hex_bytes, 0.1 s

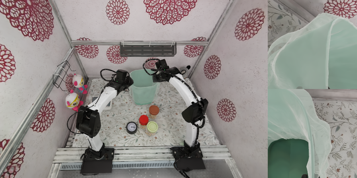R 183 634 621, -11 80 59, 99 5 12, 6. L -20 644 601, 41 56 72, 70 -70 15, 22. Camera 901, 0 78 63, 100 -1 0

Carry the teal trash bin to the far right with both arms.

84C8AE7E5800800800FFF7DC8A68597F87FE80FCEE
